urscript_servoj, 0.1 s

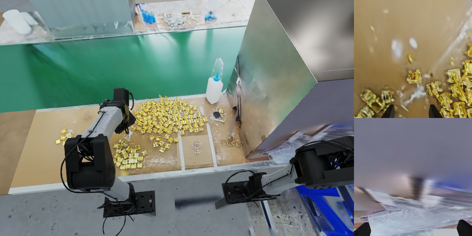R joints -98 94 80 -86 -56 -104, 105 -531 224, 84 -2 -55, 0 -100 3, 95. L joints -3 92 60 -43 -13 -37, 332 274 79, 26 22 -94, 60 -80 -3, 40. Camera -93 47 840, 50 -3 -87, -10 -100 -2
servoj([-1.7031, 1.6414, 1.4042, -1.4965, -0.9781, -1.8081]) # right
rq_move(0) # right
servoj([-0.0460, 1.6072, 1.0483, -0.7574, -0.2310, -0.6540]) # left
rq_move(148) # left

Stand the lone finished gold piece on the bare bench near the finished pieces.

servoj([-0.0613, 1.6694, 1.0418, -0.6681, -0.2945, -0.8006]) # left
rq_move(151) # left
